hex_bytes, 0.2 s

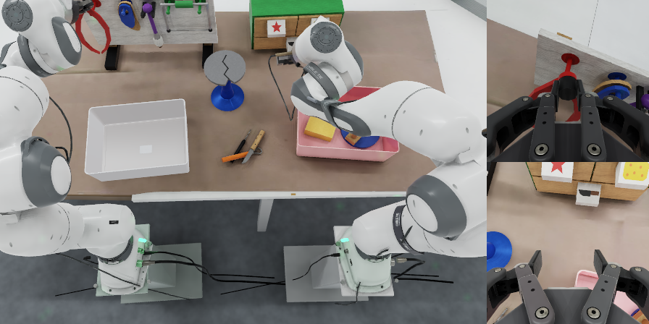R 155 899 715, -6 85 52, 99 -2 15, 68. L -492 800 832, 0 67 74, 93 -27 25, 24. Camera 1110, -1 92 38, 100 1 0

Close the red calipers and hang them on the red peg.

8768728BC7EB80D8400DB800800800800800800FF8
